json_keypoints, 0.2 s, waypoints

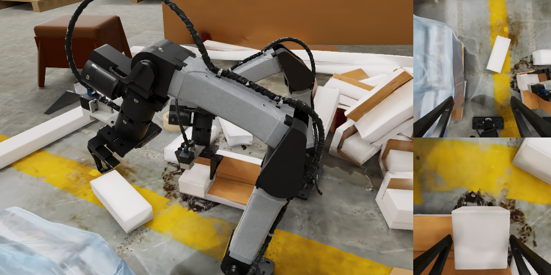R 275 2 80, -7 32 -95, 99 16 -2, 93. L 279 277 310, 49 -1 -87, 2 -100 2, 93. Camera -143 626 684, 44 -72 -54, -85 -52 0
{"right": {"points": [283.1, -36.1, 193.4, 219.4, -7.0, 80.8, 330.6, 11.3, 79.0]}, "left": {"points": [220.6, 278.3, 414.6, 280.4, 220.8, 311.0, 278.3, 334.0, 308.8]}}

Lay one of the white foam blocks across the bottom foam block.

{"right": {"points": [288.4, -37.0, 237.0, 224.1, -8.5, 124.5, 335.7, 10.1, 122.3]}, "left": {"points": [220.6, 278.3, 414.6, 280.4, 220.8, 311.0, 278.2, 333.9, 308.8]}}
